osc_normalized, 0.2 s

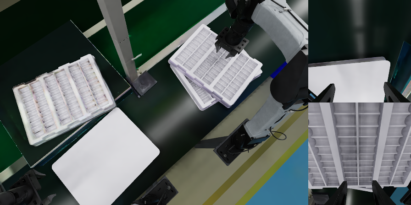R 332 -344 130, -3 2 -100, -95 -30 2, 41. L 261 483 95, -1 -14 -99, 100 9 -2, 77. Camera 169 97 733, 22 -14 -96, -54 -84 0

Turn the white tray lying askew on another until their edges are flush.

[0.003, -0.003, 0.000, 0.000, 0.000, 0.000, 0.12, -0.008, 0.015, -0.030, -0.015, 0.011, 0.042, -0.64]
